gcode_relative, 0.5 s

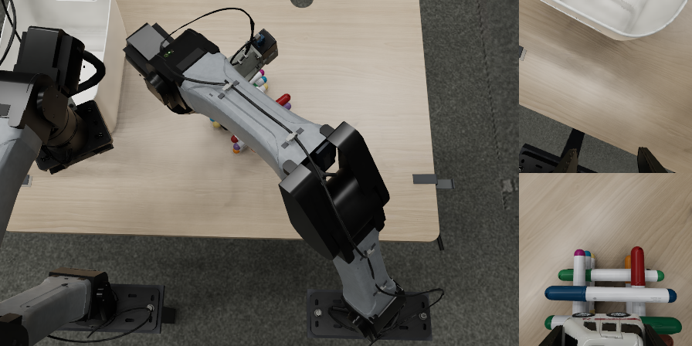R 346 -5 136, 43 -37 -82, -73 -68 -8, 55. L 228 229 171, 16 9 -98, 46 -89 -1, 45. Camera -26 -45 855, 31 1 -95, 3 -100 0

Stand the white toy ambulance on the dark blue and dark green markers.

T1 G91 G1 X2.5 Y-3.3 Z-2.5 A0.1 B0.0 C0.4 S48.9
T2 G91 G1 X0.0 Y0.0 Z0.0 A0.0 B0.0 C0.0 S46.4
